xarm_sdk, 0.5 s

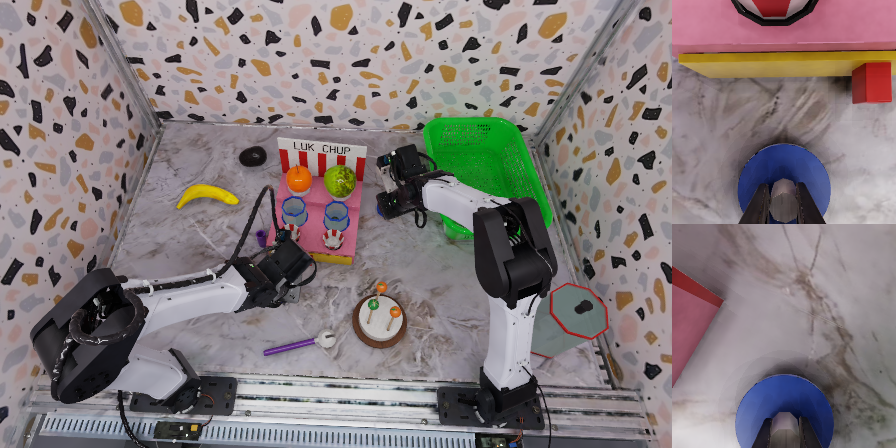R 463 -117 28, 41 17 -89, 43 -90 2, 15. L 239 132 30, 45 -4 -89, -9 -100 0, 16. Camera -102 14 843, 53 0 -85, 4 -100 2
right.set_servo_cartesian([462.8, -117.3, 28.1, 178.7, -26.5, 25.8])
right.set_gripper_position(133)
left.set_servo_cartesian([238.5, 131.6, 29.8, -179.9, -26.7, -5.2])
left.set_gripper_position(141)

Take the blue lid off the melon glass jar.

right.set_servo_cartesian([462.5, -117.5, 27.8, 178.7, -26.5, 25.8])
right.set_gripper_position(65)
left.set_servo_cartesian([237.8, 131.6, 29.7, -179.7, -26.7, -5.4])
left.set_gripper_position(327)
